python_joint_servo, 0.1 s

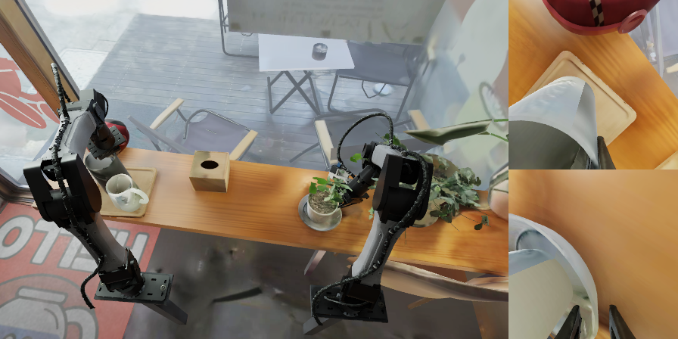R joints -11 119 79 -69 -22 -41, 302 -306 20, -23 43 -87, 37 -79 -48, 27. L joints 18 104 91 -63 -5 -26, 369 445 145, 21 15 -97, 70 -71 4, 8. Camera -170 -44 888, 57 3 -82, 7 -100 1
right.servo_j([-0.195, 2.073, 1.371, -1.210, -0.383, -0.707])
right.gripper.move(0.027)
left.servo_j([0.315, 1.809, 1.589, -1.105, -0.085, -0.456])
left.gripper.move(0.008)

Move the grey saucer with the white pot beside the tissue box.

right.servo_j([-0.193, 2.070, 1.370, -1.201, -0.388, -0.709])
right.gripper.move(0.026)
left.gripper.move(0.000)
